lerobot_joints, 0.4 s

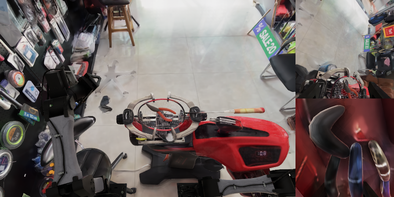R joints -89 156 92 -22 -2 105, 14 -663 725, 4 -6 -100, 26 96 -5, 46. L joints 14 80 98 -54 31 -35, 375 239 1322, 80 -32 -51, 18 -68 71, 69. Camera -90 4 1902, 55 1 -83, -1 -100 -2
{"right_j1.pos": -89.5, "right_j2.pos": 156.0, "right_j3.pos": 92.0, "right_j4.pos": -22.1, "right_j5.pos": -1.5, "right_j6.pos": 105.2, "right_grip.pos": 50, "left_j1.pos": 14.2, "left_j2.pos": 79.5, "left_j3.pos": 98.3, "left_j4.pos": -54.4, "left_j5.pos": 31.3, "left_j6.pos": -35.2, "left_grip.pos": 75}

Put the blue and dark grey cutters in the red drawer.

{"right_j1.pos": -89.8, "right_j2.pos": 158.9, "right_j3.pos": 93.1, "right_j4.pos": -21.4, "right_j5.pos": 1.8, "right_j6.pos": 106.2, "right_grip.pos": 1, "left_j1.pos": 14.2, "left_j2.pos": 79.5, "left_j3.pos": 98.3, "left_j4.pos": -54.4, "left_j5.pos": 31.3, "left_j6.pos": -35.2, "left_grip.pos": 75}
